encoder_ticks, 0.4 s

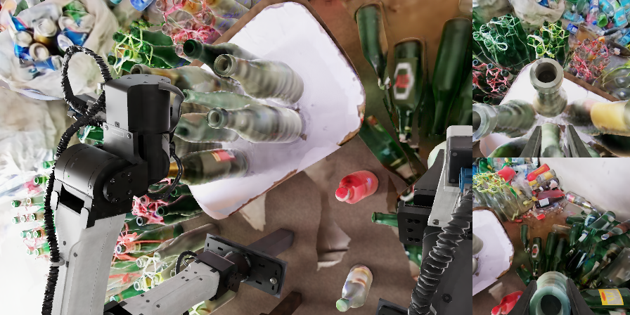R joints 7 65 65 -41 -1 -1, 331 -154 259, 75 12 -65, 16 -99 0, 30. L joints -5 87 87 -75 -44 -71, 310 293 252, 24 68 -70, 95 -31 3, 26. Camera 346 -132 694, -13 49 -86, 16 -85 -50
2131,2782,2788,1582,2032,2034,30,1997,3038,3042,1194,1550,1244,26

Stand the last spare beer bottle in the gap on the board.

2131,2782,2788,1582,2032,2034,25,1996,3037,3035,1197,1562,1245,20
